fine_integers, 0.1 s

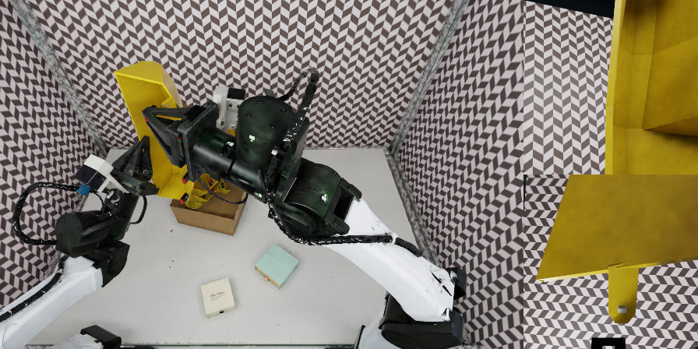R 212 92 599, 50 86 11, 5 10 -99, 13. L 297 167 472, 65 -38 65, -44 -89 -9, 3. Camera -117 -60 870, 64 1 -77, 0 -100 0
21187,9247,59888,-14198,3875,-4213,1348,29668,16658,47164,11101,-3726,25008,286

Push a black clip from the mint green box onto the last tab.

21209,9675,59156,-14415,3830,-4189,0,29682,16649,47137,11125,-3727,24995,0
